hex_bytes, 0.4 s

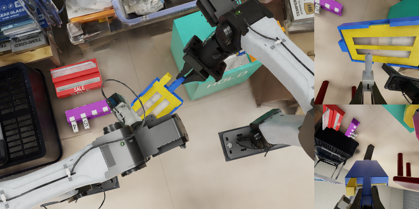R 60 822 205, -57 74 -35, 74 29 -61, 14. L -18 836 77, 14 95 27, 77 -28 57, 13. Camera 1157, 0 99 17, 100 0 0

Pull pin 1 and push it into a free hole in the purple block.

7FE8087FC7E57FB814FFF9845F57A28C56B4906FFF
